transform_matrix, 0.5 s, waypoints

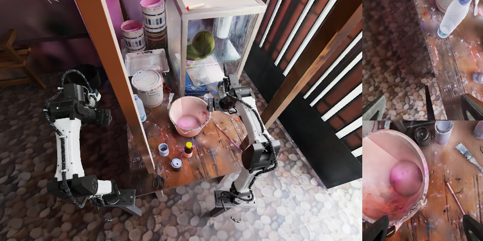R 400 -210 242, 39 23 -89, 16 -97 -18, 94. L 281 348 304, 48 -3 -88, -3 -100 1, 94. Camera -172 -15 973, 56 -1 -83, 1 -100 2
right matrix: 0.907 0.156 0.391 0.400 0.070 -0.972 0.225 -0.210 0.416 -0.177 -0.892 0.242; gripper: 0.094
left matrix: 0.875 -0.033 0.482 0.281 -0.023 -0.999 -0.026 0.348 0.483 0.012 -0.876 0.304; gripper: 0.094

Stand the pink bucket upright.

right matrix: 0.900 0.022 0.435 0.314 -0.003 -0.998 0.058 -0.243 0.435 -0.053 -0.899 0.282
left matrix: 0.875 -0.034 0.483 0.281 -0.024 -0.999 -0.027 0.347 0.483 0.012 -0.875 0.304
